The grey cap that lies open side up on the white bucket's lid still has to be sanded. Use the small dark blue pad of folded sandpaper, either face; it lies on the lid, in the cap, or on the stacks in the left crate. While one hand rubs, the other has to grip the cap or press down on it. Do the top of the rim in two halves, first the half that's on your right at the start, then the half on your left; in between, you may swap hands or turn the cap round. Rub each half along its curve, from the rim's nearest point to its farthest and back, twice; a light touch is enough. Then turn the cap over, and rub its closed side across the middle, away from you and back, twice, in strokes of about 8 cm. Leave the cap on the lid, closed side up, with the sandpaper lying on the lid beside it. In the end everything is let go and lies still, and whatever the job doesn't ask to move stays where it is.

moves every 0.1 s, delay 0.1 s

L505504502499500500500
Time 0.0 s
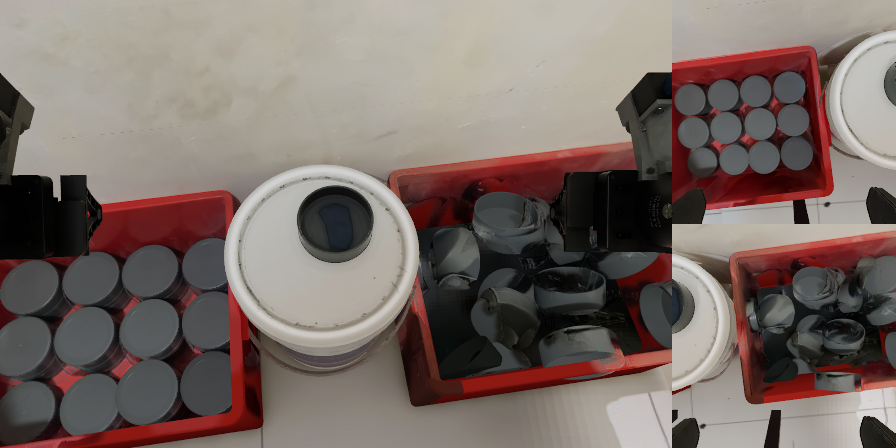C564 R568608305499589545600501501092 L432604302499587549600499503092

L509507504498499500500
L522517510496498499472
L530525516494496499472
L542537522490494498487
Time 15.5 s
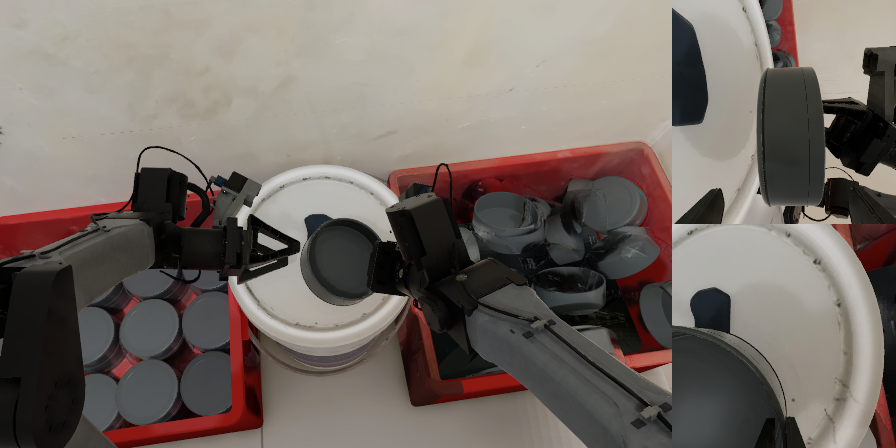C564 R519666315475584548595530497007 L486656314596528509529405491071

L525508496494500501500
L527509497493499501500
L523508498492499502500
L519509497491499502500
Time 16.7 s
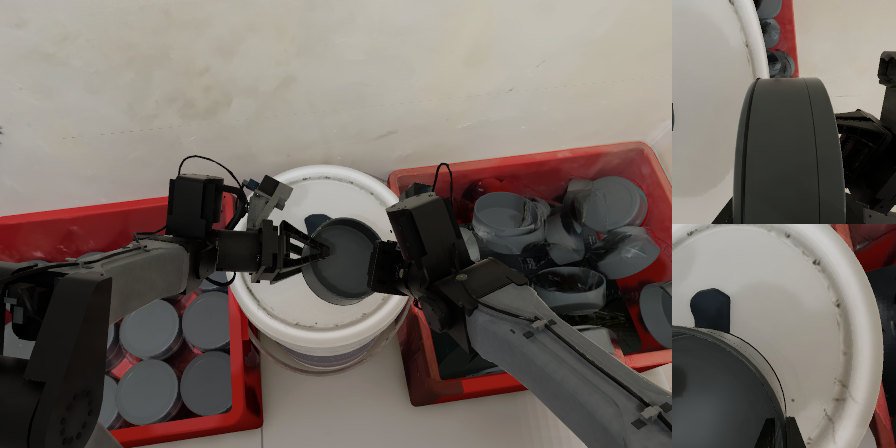C564 R519666315475584548595530497008 L496659314596528508529405493043

L503504499498501501460
L502503499499500501460
R498499501 L502502500
R498499502 L501502500
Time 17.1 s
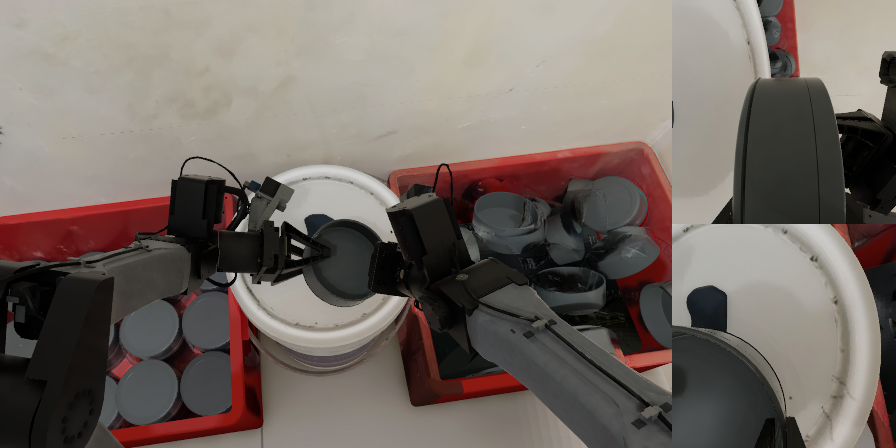C564 R520666315476585547596529497008 L496659314595529508529405494043

R498499501 L501502500
R498499501 L501502500
R499499501 L501502500
hold
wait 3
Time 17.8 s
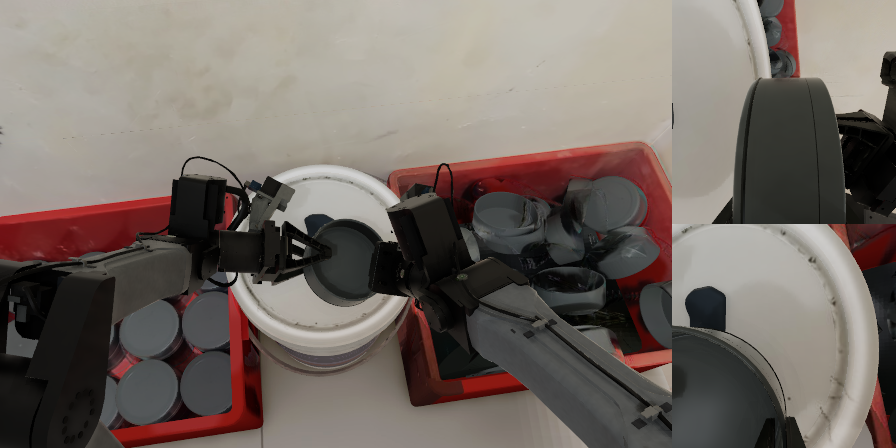C564 R520666315476585547596529497008 L497659314595529508529405494043

R499500501501500501490
hold
hold
hold
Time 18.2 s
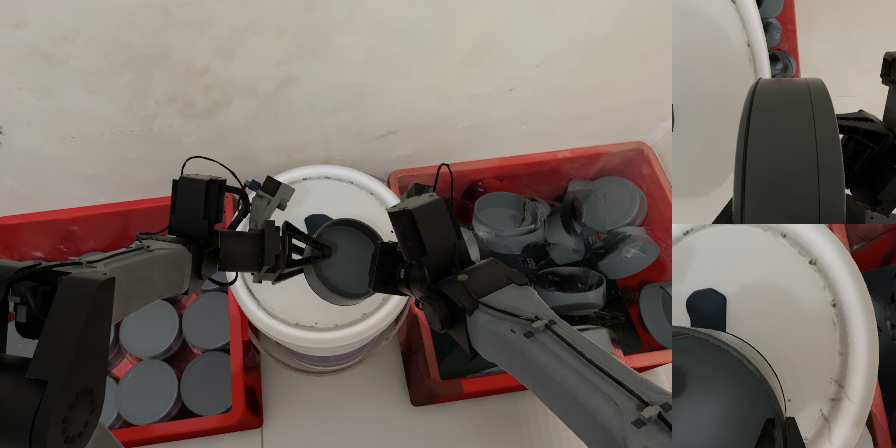C564 R520666315476585548596529497007 L497659314595529508530405494043

hold
R500498499500500501525
R500497498500500501525 L499501498
R502490492498500500517 L492500495499498499490
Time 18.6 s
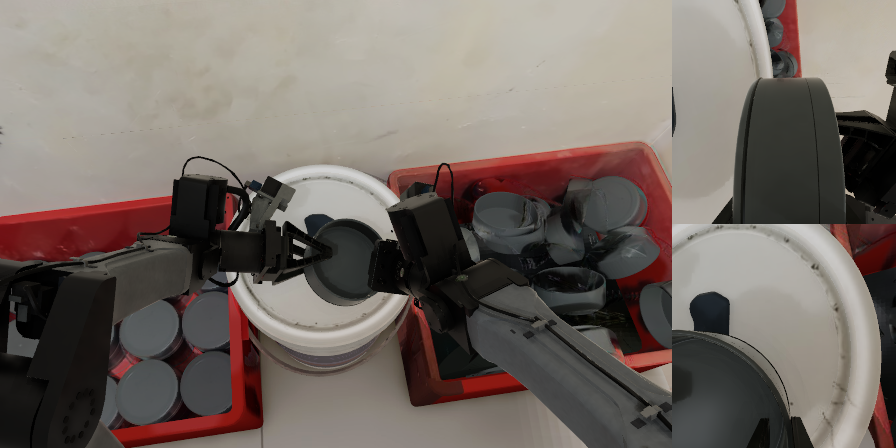C564 R519665316475583550595530498022 L497661313595531507531405495043

R506486485495500497500 L481491496502496497490
R497480492490499494539 L468486490504492497490
R487477502486498491539 L457479489507489496490
R470492518478496486518 L451474486509488496490
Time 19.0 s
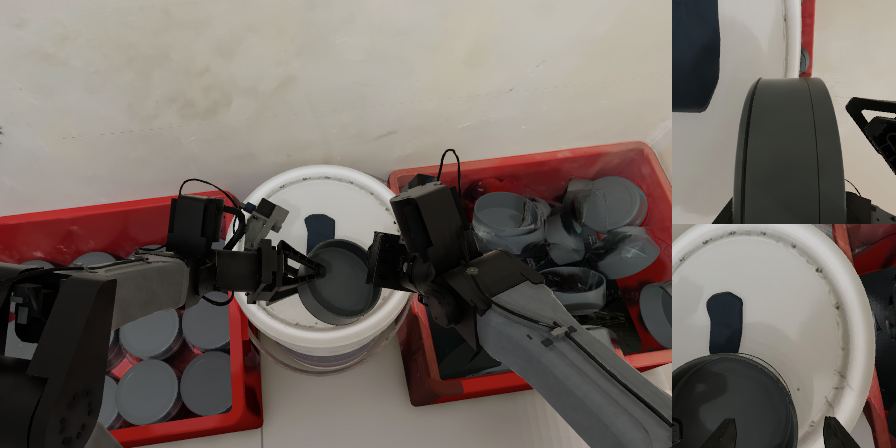C564 R519659314475585547595530497051 L494666309594534508534406503043

R461512526472494482500 L450474485510488497490
R458534529470494481500 L455476486511490497490
R461544528472494481500 L461475489514492496490
R471544520478495484500 L474477495515495496490
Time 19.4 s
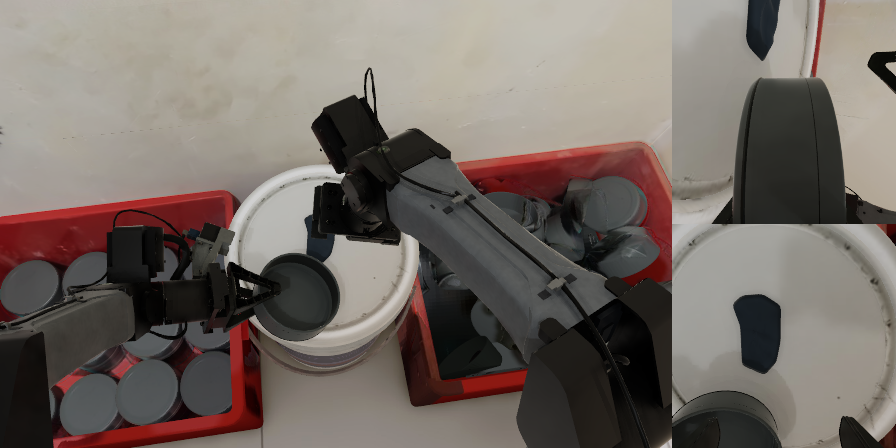C564 R505656324485596522599516498069 L479664301591536522534407513043

R479541514483496487500 L483478499515498496490
R492528502488497490500 L491478502513500496490
R499519497492498493500 L494479504512500496490
R505513491493498494500 L496479506512500496490
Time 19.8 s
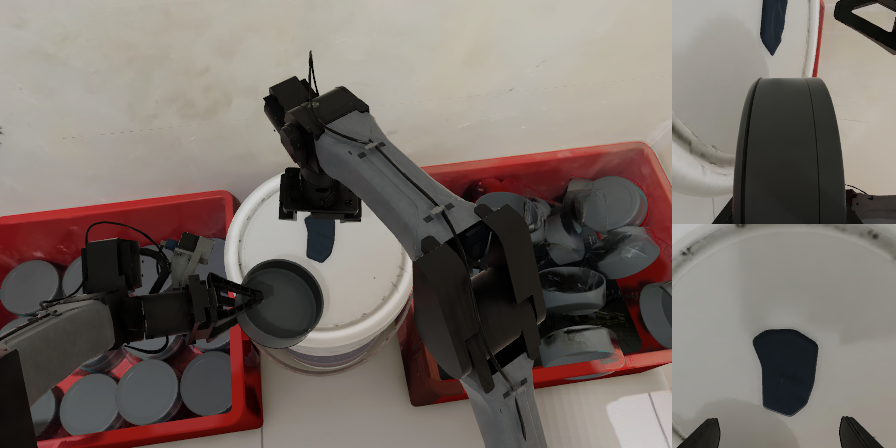C564 R495667333494600505600506500069 L473663298589536527534407511043

R506512489493499494500 L496479506510500495490
R507515487493499493500 L496480506510500495490
R508517487493499493500 L496480506510499495490
R508517486492499493500 L497482505508500496490
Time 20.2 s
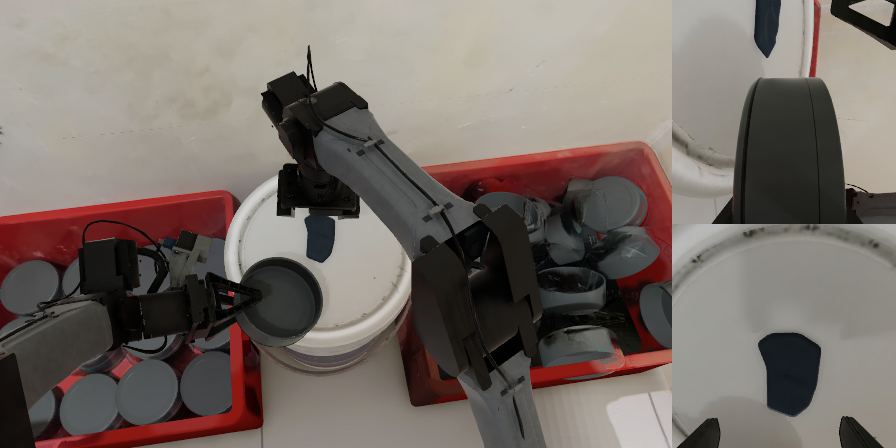C564 R494666334494600505600506500069 L472662299589535528534406508043

R507515489494499494500 L498488502505500497490
R504509494497499496500 L499494501502500498490
R503503498 L499497502
R503501499 L500498502
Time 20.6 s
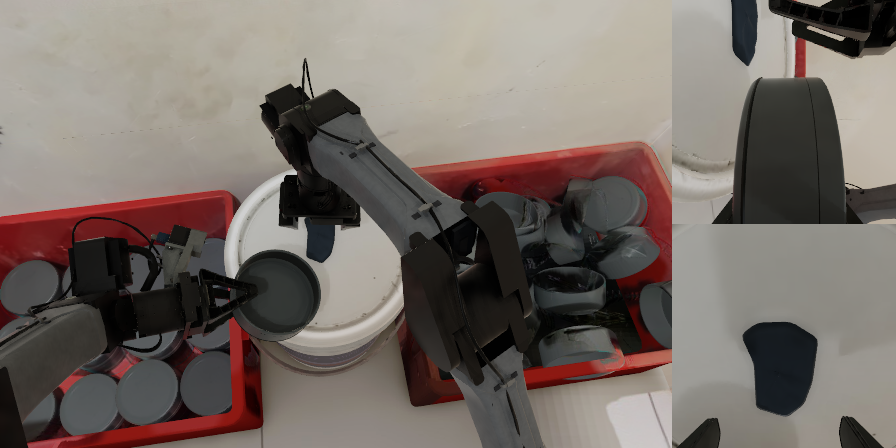C564 R495670331498600499600502501069 L472658299591530530531405503043

R503501499
R502501499
hold
hold
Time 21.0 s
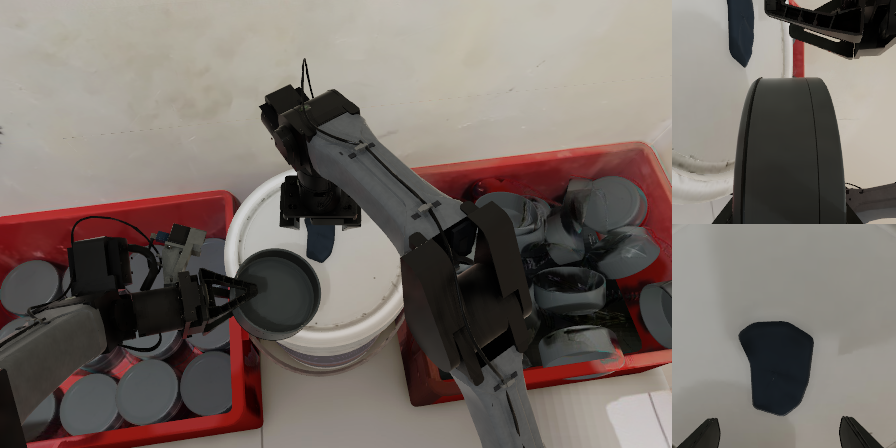C564 R496670331500600499600500501069 L472658299591530530531405502043

hold
R500508500
R499514501
R498523502
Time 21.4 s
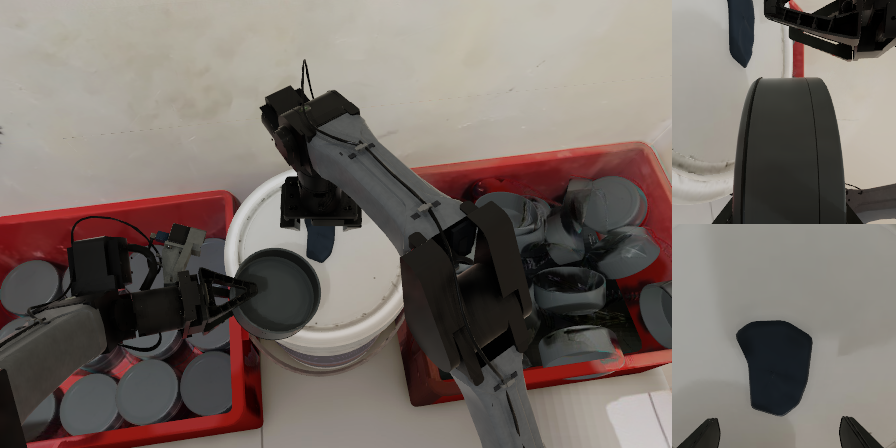C564 R496670331500600499600500501069 L472658300591530530530405502043

R497531504
R499531501
R501527498498500499500
R502519497498500499500
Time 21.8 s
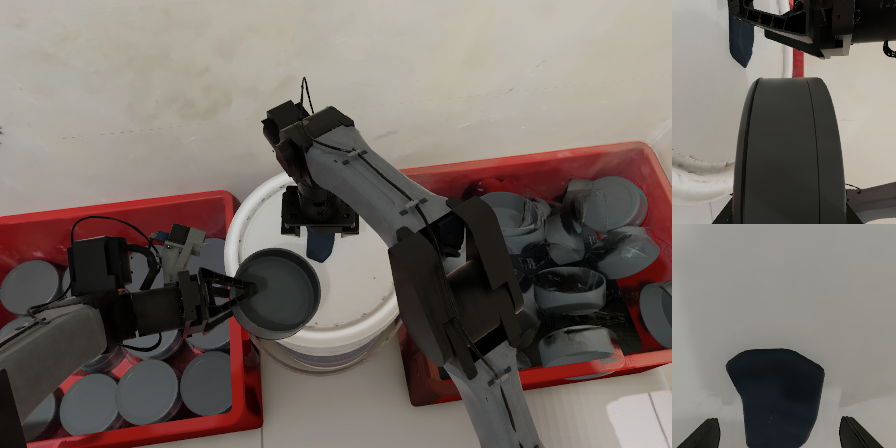C564 R496679331500600498600500501069 L472658300591530530530405503043

R502515497498500499500
R501511498
R501511498
R501511498
R501511498
R501511498
R501511498
R501511498
R501511498
R501511498
R501511498
R501511498
R501511498
R501511498
R502511497
R502511496
R503511495498500499460
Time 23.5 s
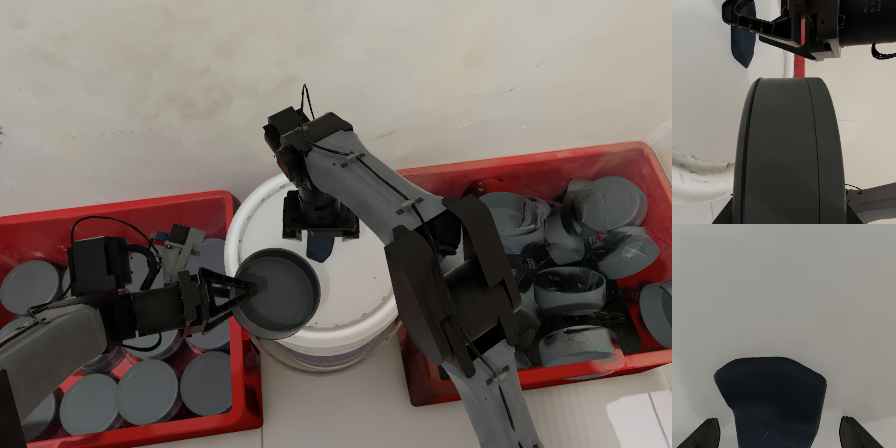C564 R496680331501600498600499501069 L472658300590530531531405503043

R504511495498500499460
R504511494497500499460
R503511494497500499460
R502506496498500499460
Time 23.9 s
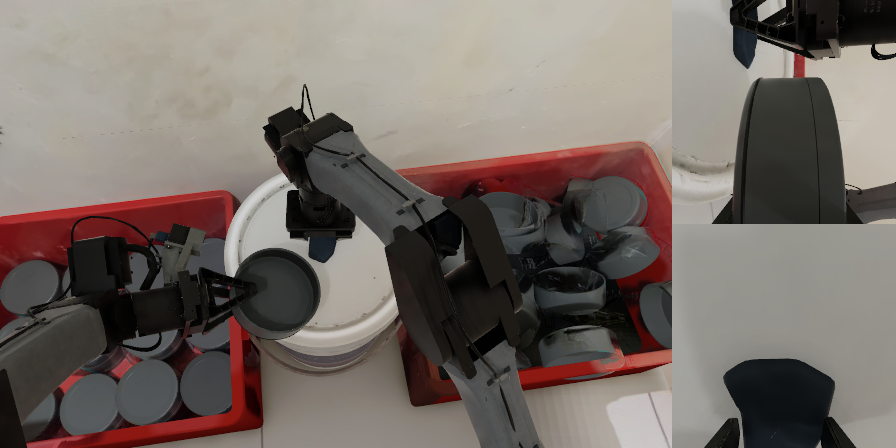C564 R496680331501600498600499501047 L472658300590530531531405503043

R501501497499500500460
R502489497499502501490
R504477497500503502490
R514464492502511505490
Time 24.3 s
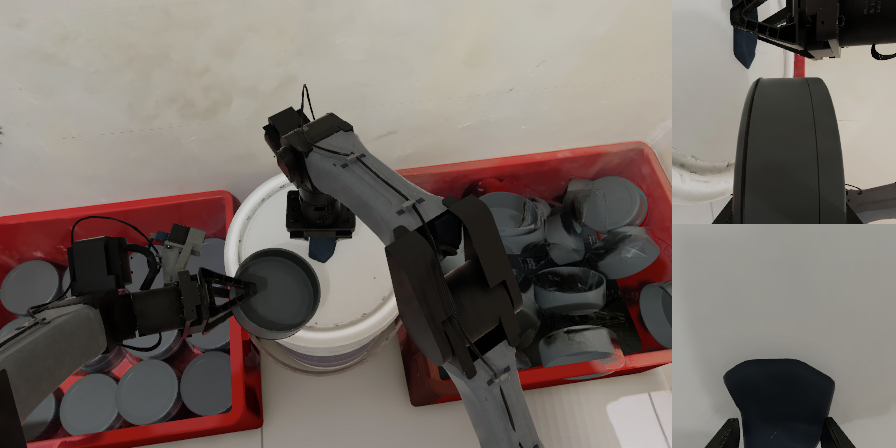C564 R497680330502600497600498501047 L472658300590530531531405503043

R522450490504519508490
R529438481506531512490 L502500501
R532433478508540516490 L503500502500501500490
R526440466507547518490 L513501506499504499490
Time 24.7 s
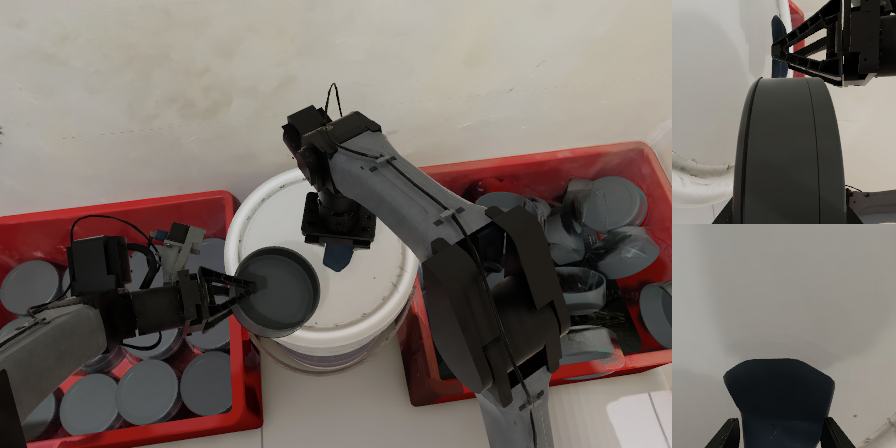C564 R505670323499600498599500484047 L472658300590530531531405501043

R517448458506550519490 L523501511498507499490
R502459451504551519490 L533503517496510499490
R491467448503552519490 L538506519492511499490
R484476455501544517490 L540508520491511500490
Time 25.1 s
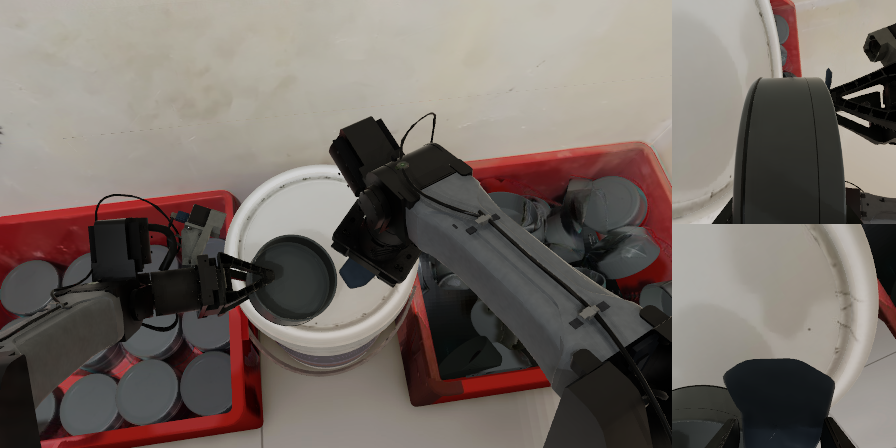C564 R512657311487599509584515448047 L477656304592528526531405493043

R484483465500536514490 L540508521492511500490
R490489483500525510490 L533509518494509501490
R495493493500516506490 L527509515495507501490
R499493500501510504490 L516509508495504501490
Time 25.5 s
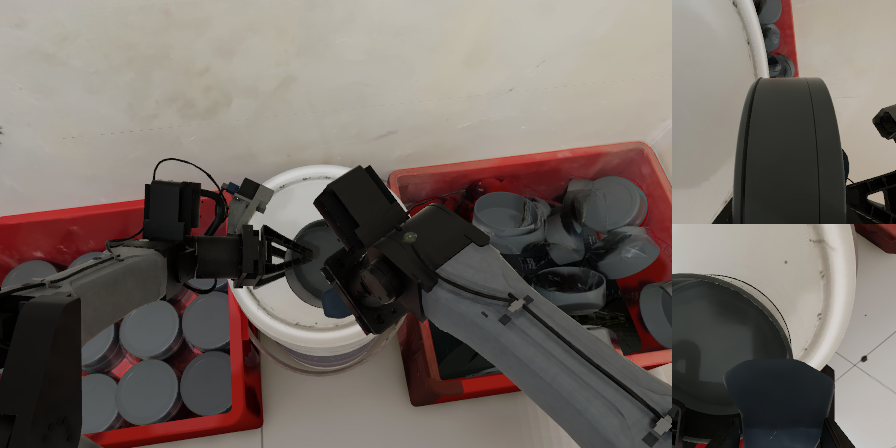C564 R506652297479597515557524422047 L491656312595529511530405491043

R500492502502506503490 L509509503495502501490
R499492502503504503490 L504510499494500501490
R499492502503503503490 L503511498494500501490
R500493501503502502490 L503511498495500501490
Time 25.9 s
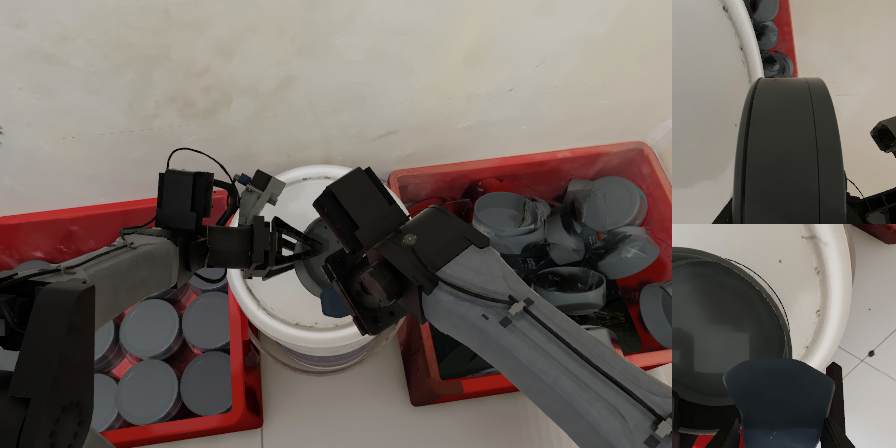C564 R506652297479596516552525419047 L494656314595528509529405491043

R500495501 L503511498495500501490
L502508498496500501490
L501505499
L501502500
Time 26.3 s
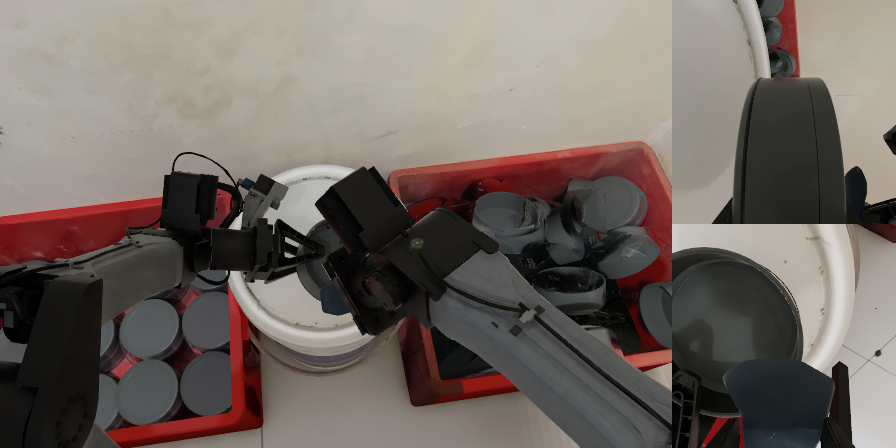C564 R506650297478596518551527418047 L494658314595530508530405495043

hold
hold
hold
hold
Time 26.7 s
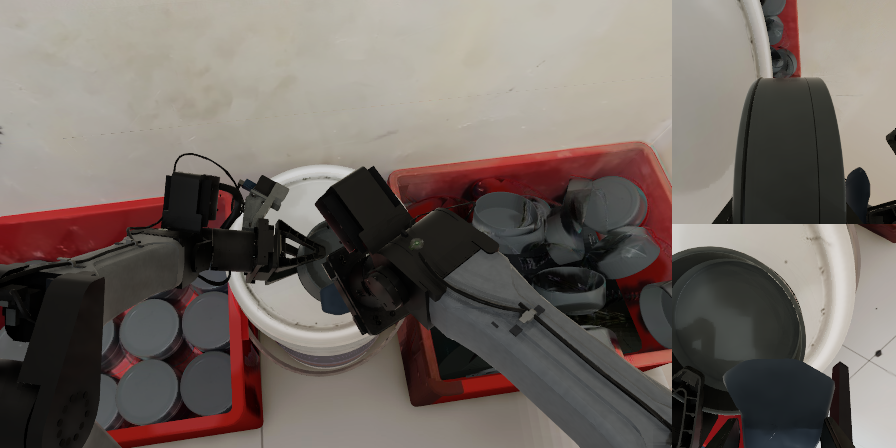C564 R506650297478596518551527418047 L495659314595530507530405496043

R496504500497502501490
R491508501495505501490
R487514502493507501490
R484520503492507501490
R486519503494505502490
R488516502496503502490
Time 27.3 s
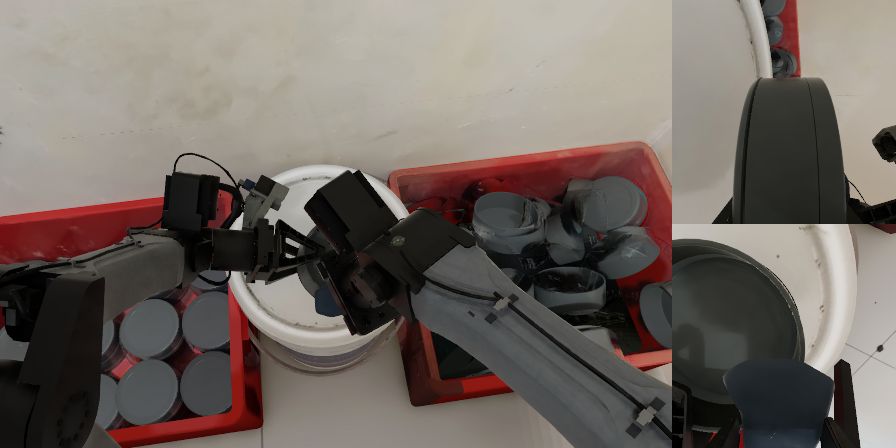C564 R504655297479596516546524415047 L495658314595530507530405495043

R492512500496502501490
R496513497495501500490
R497511497495501500490
R497510497496500500490
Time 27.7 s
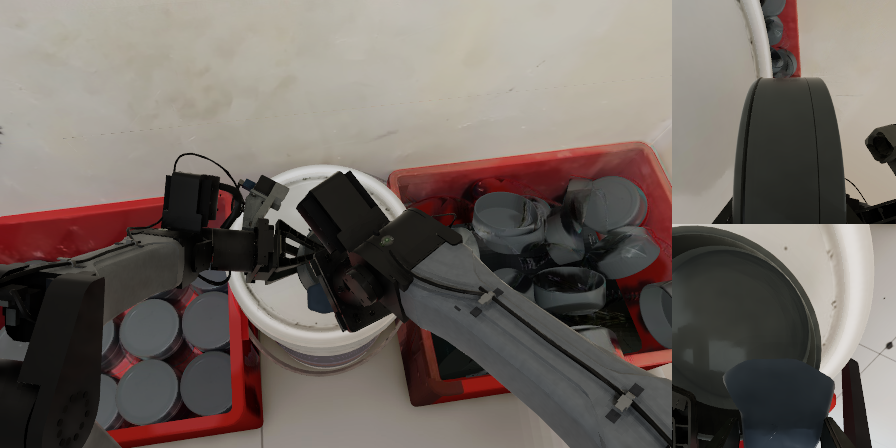C564 R502656299478596517544525414047 L495658314595530507530405495043

R497509497496500500490
R498509496496500500490
R498508496496500500490
R499505497
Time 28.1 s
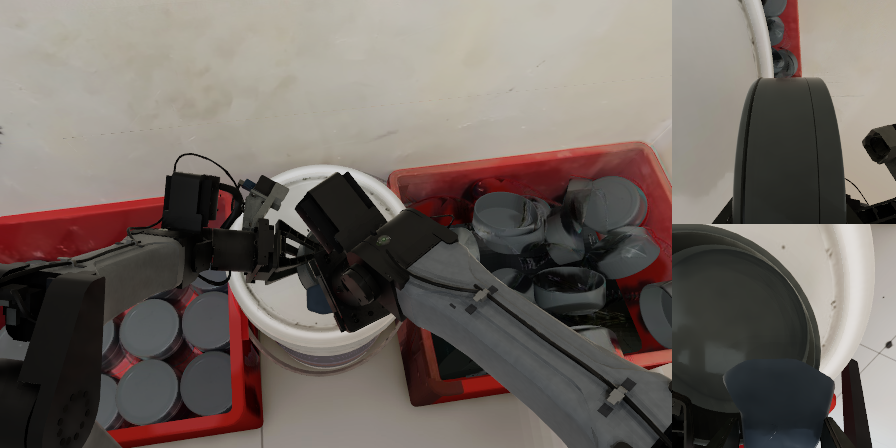C564 R501657299478596516544524413047 L494659314595530508531405496043

R499504498 L500498499
R500502498 L501497499
R500502499 L501496499
R500502499 L501496498
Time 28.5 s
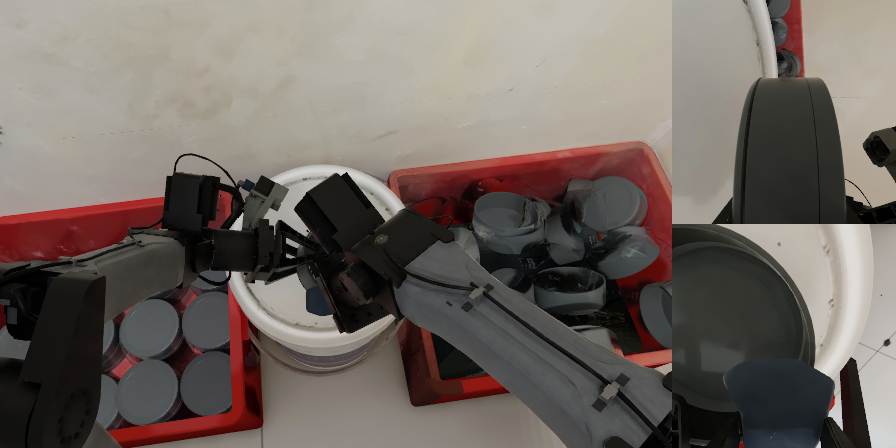C564 R501658298478596514544523413047 L494660314595531508532405496043

L501496498
L501496499
L501496498
R502503499500499500490 L501496499
R503504499501498500490 L501497499
R510507498503492500490 L501496499
R517508497505487500490 L501496498
R527509498507480500490 L501495497499501497490
R536512500509475498490 L501495497499501497490
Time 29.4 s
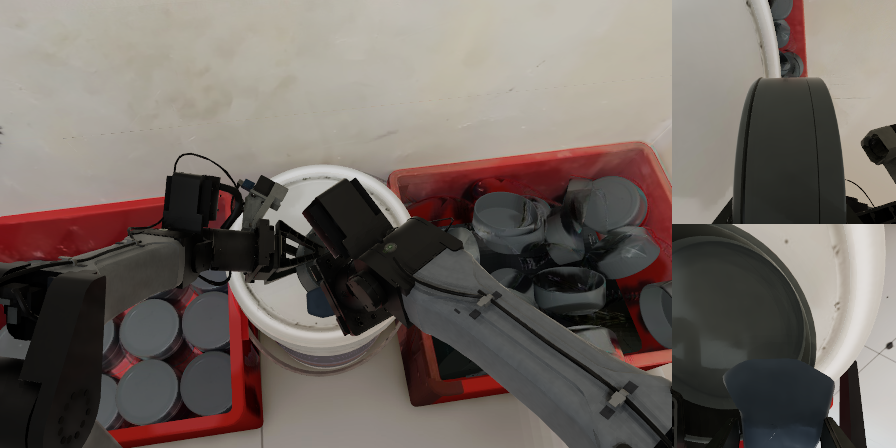C564 R501659298474595516547526416047 L494660314594533509533406495043

R540513510512470498490 L501495498
R541513519514466498490 L501496498
R536510528514463498490 L500496497
R531508534515460499490 L500496497
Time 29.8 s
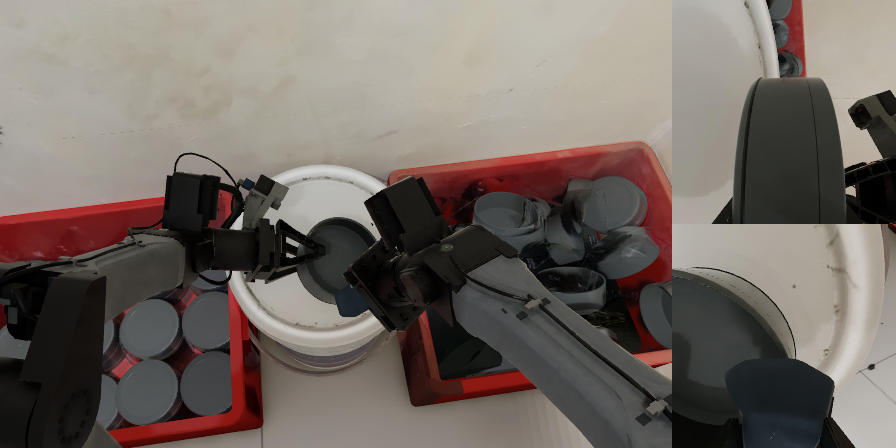C564 R510662300465592516563536431047 L494660315594532509533406495043

R518504540515457499490 L500497498
R510498546516455499490 L501496497500502498490
R499492547517452499490 L502495496500502497490
R491488548519450500490 L503494495500503497490
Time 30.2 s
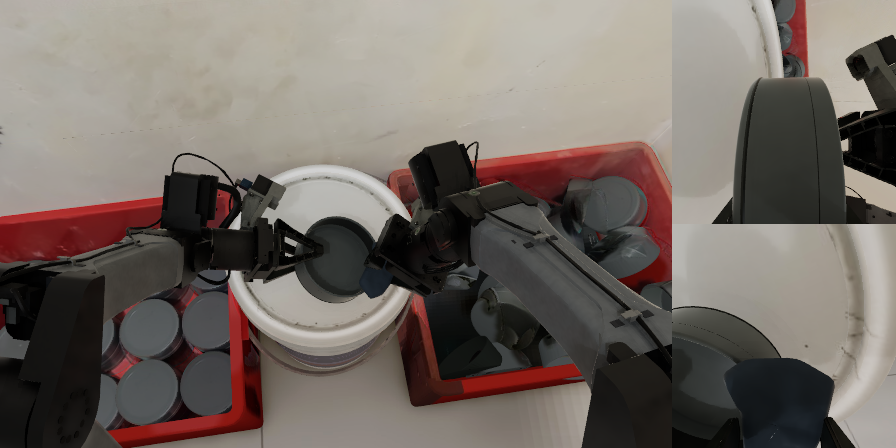C564 R517665312458590506584541466047 L494660315594533510534406497043

R481485543520448500490 L504494496501503497490
R473483539520446500490 L504494496502503497490
R467482529519446499490 L503495498503503498490
R461482520519446499490 L502497499504502499490
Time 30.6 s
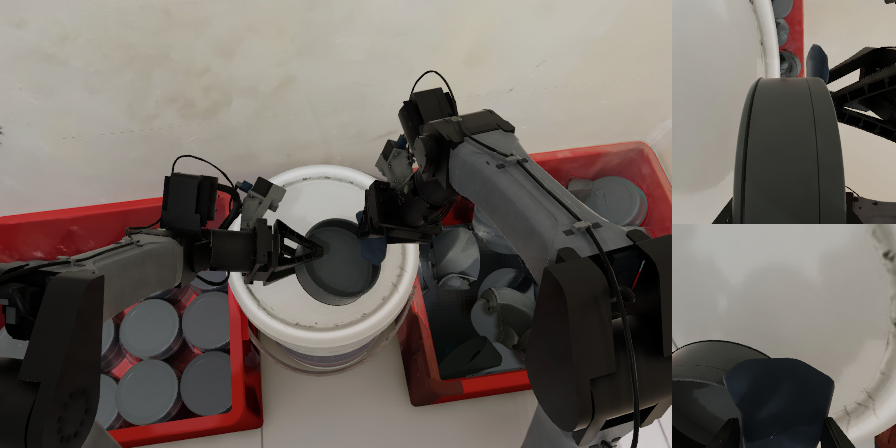C564 R515663323459591496591542506047 L494660314594532509532405499043

R463485512519450498490 L502498500504502500490
R467489505517454497490 L502499501504501501490
R476495502514464495490 L501500502504500501490
R483499502511471493490 L501501503503500502490
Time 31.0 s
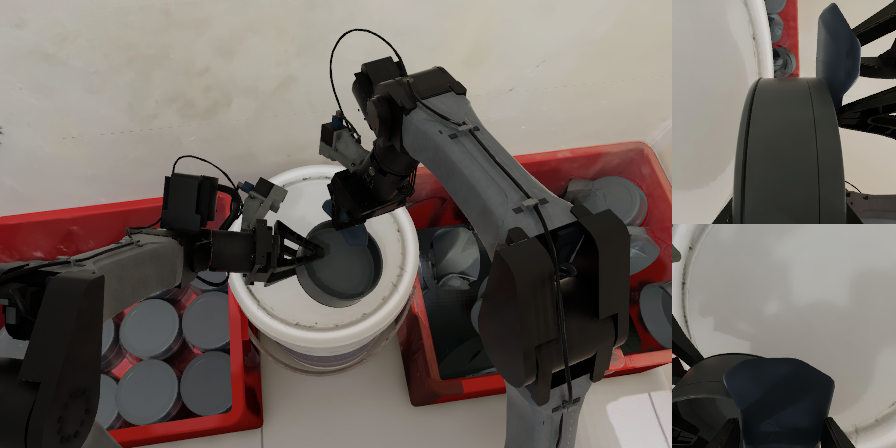C564 R505657328467594490576533556047 L494659313595529507530404498043

R495503502507483493490 L500501502503500502490
R503507503504492493490 L500501502
R515510502499504497490 L499501503
R525513500495513498490 L499500503
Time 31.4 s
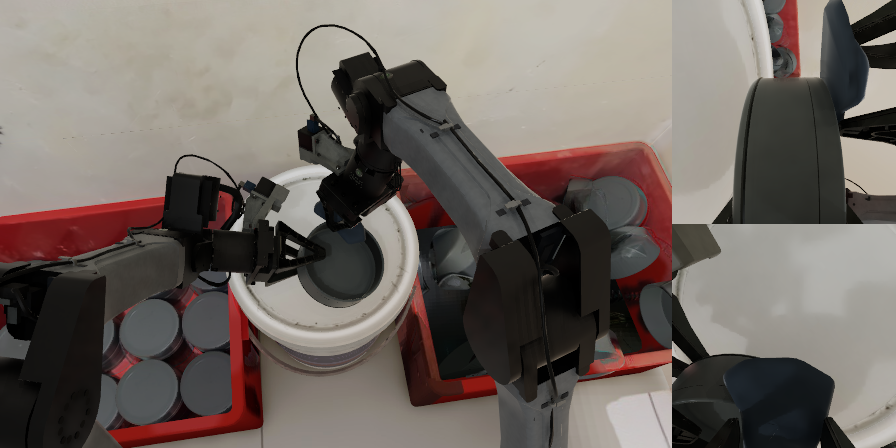C564 R504657328474596491568525569047 L495659313595530507530405497043

R534517491491522501490 L499500503
R541517484488530502490 L497497504
R539516473486536503490 L496495504
R532514465485538503490 L496495504
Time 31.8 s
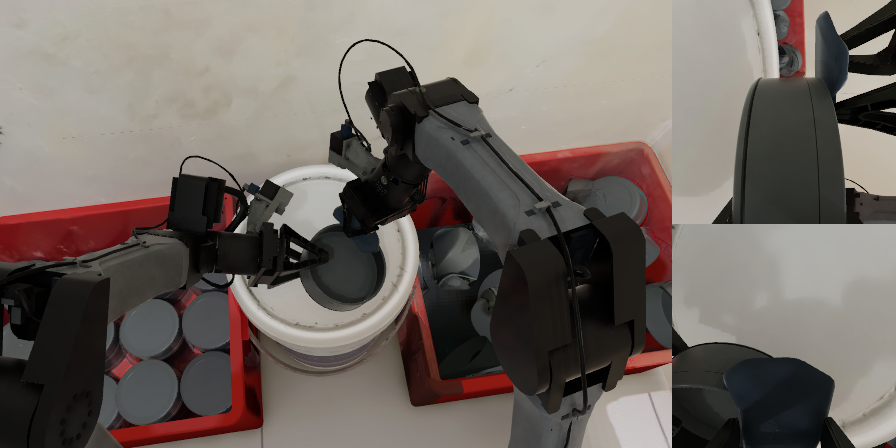C564 R511661325465593490578534552047 L496660312594532506532405497043

R521510457485541503490 L497496504
R511507453485542504490 L497496503
R499503450485545503490 L498496503
R490500451484547504490 L499497502
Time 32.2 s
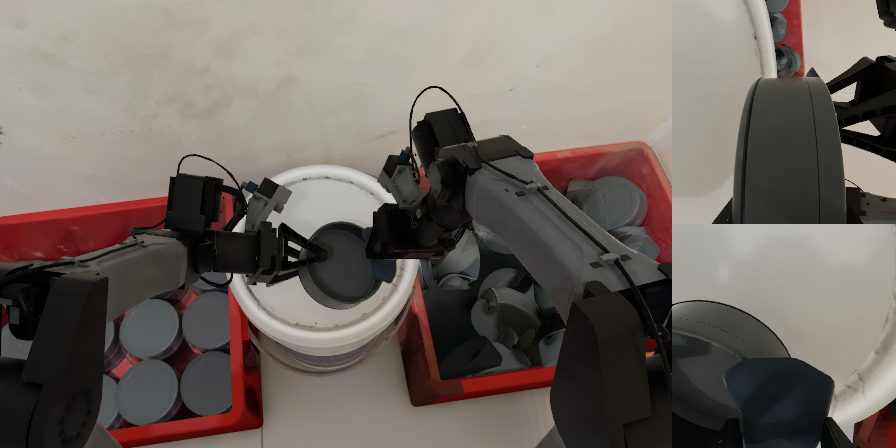C564 R518663316458591498589542520047 L495660313595531506532405495043

R477495456484549503490
R470493461483550502490
R466490474483552501490
R467489485483554500490 L502500499
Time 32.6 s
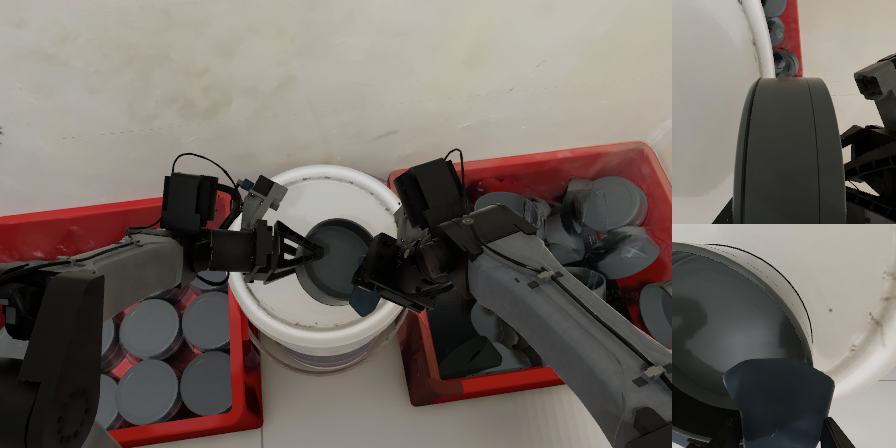C564 R513662303456590509586544476047 L494659314595530508531405493043

R471490496484552500490 L502500499497500500490
R474488503486549499490 L502499498497500500490
R480491506489542497490 L502499498497500500490
R483494505491534496490 L502501498496500500490
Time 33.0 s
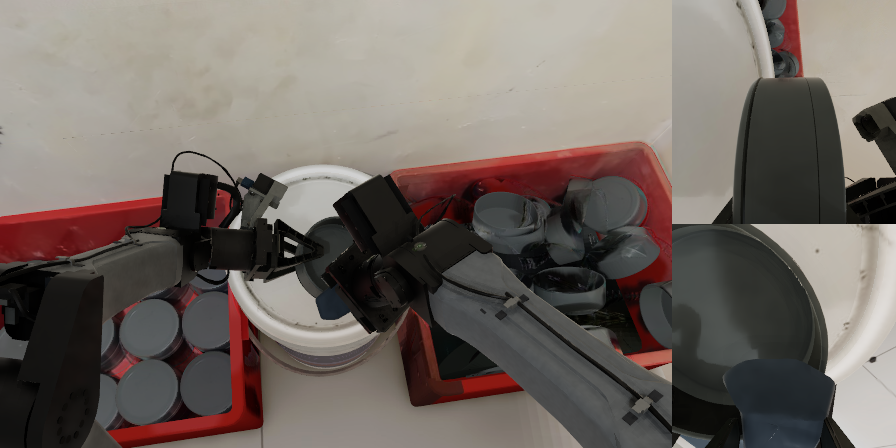C564 R503659299467593514562533429047 L494659314595531508531405492043

R494498503495522494490 L502501497496500500490
R502502501498512492490 L502502497497500500490
R503504500500505494490 L502502497497500500490
R504504501501503495490 L502502497
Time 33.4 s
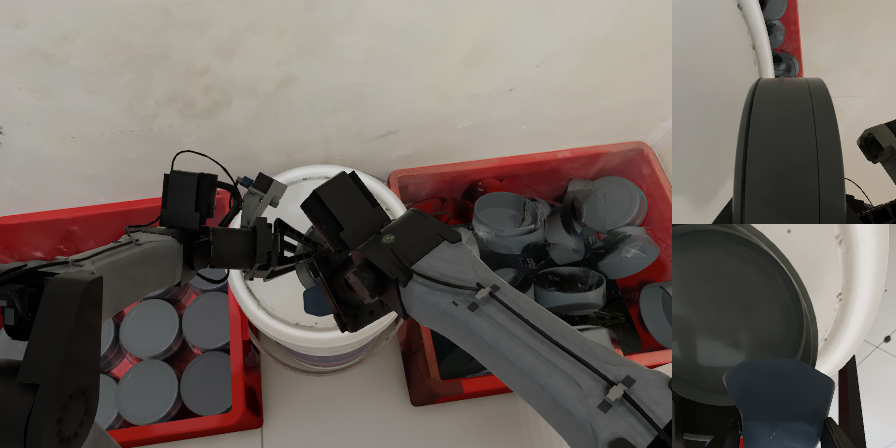C564 R500657298473595513547525415047 L494659315595531509531405493043

R503504501501502496490 L502502497
R503504501500501496490 L501502497
R503504501500501496490 L501501497
R503504502501501496490 L501501497
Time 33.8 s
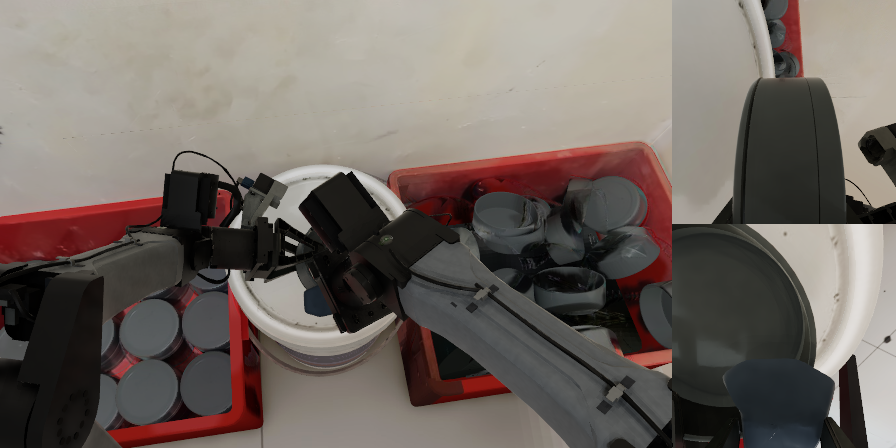C564 R500657298474596513546524414047 L494659315595531508532405494043

R502504502501500497490 L500501498
R502504502501500497490 L500501498
R502504502501500497490 L500501498
R502504502501500497490 L500501498
R502504502501500497490 L500501498
R502504502501500497490 L500501498
R502504502501500497490 L500501498
R502504502501500497490 L500501498
R512508500504494496490 L500501498
R522511498506487496490 L500501498
R534515502510478497490 L500501498
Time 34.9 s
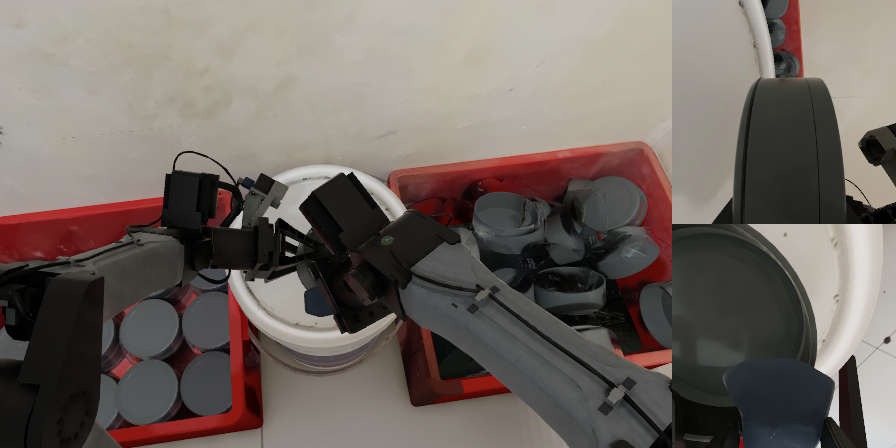C564 R500658298474595514548526416047 L494659314595531508532405495043

R543518506512471497490
R548520517514466496490 L496500501
R544517525515461497490 L497500501
R535513533516457497490 L497499500
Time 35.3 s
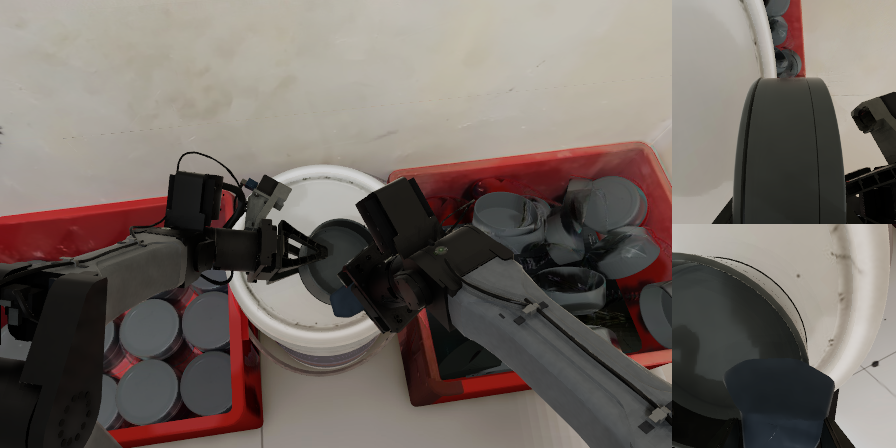C564 R510661301464592516565537433047 L495659314594532507532406494043

R526510539516454498490 L497499500
R512503544517451498490 L498498499
R504496548518449498490 L501497497500502497490
R491490547519447499490 L503496496500503497490
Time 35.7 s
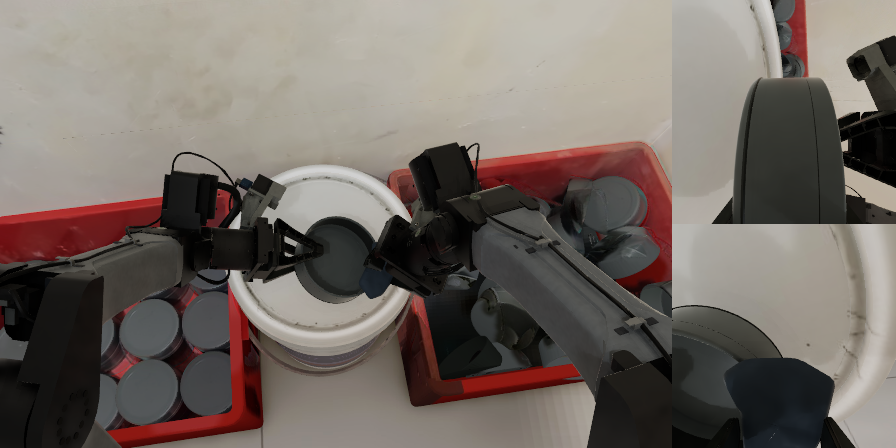C564 R517665311457590507584542467047 L493660315594534510534406496043

R483486547519446499490 L505496495501503497490
R473483539519446499490 L505496496502503497490
R466481532520446499490 L504496497503503498490
R462482519519448499490 L504498499504502499490
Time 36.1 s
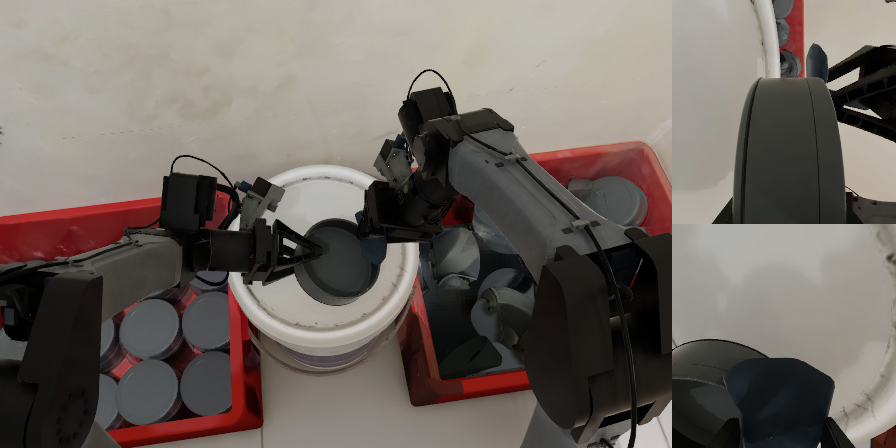C564 R514662324459591494590541514047 L493659314595532509532405500043

R462485511519450498490 L503498501504502500490
R469491504516457496490 L502500502504501501490
R475495502513463494490 L501501503504500501490
R486499503510475493490 L500500504504500501490
